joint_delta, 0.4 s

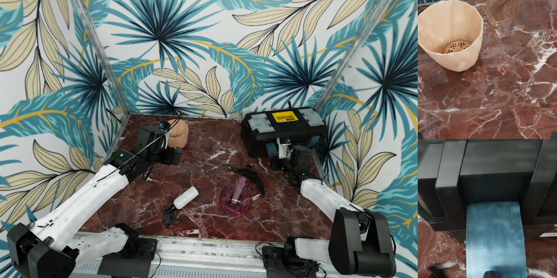R joints 0 76 37 7 -9 -5, 389 -276 133, 82 17 -55, 19 -98 -2, 0. L joints -25 64 59 -36 -8 -8, 315 185 232, 72 -18 -66, -24 -97 1, 94. Camera -101 20 817, 64 1 -77, 6 -100 3

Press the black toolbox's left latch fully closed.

R505593466680509509500 L500500500500500500501
